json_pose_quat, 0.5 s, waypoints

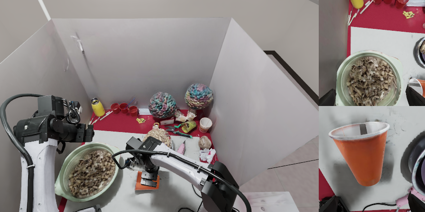R 174 -9 118, 0 -4 -100, 98 -18 0, 92. L 273 277 307, 47 1 -88, 0 -100 -2, 92. Camera -60 -24 861, 65 -3 -76, -3 -100 1
{"right": {"position": [0.174, -0.009, 0.118], "rotation": [0.013, 0.767, 0.641, -0.013], "gripper": 0.092}, "left": {"position": [0.273, 0.277, 0.307], "rotation": [0.007, -0.971, 0.003, -0.240], "gripper": 0.092}}

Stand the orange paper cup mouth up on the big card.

{"right": {"position": [0.171, 0.016, 0.116], "rotation": [0.003, 0.738, 0.675, -0.011]}}
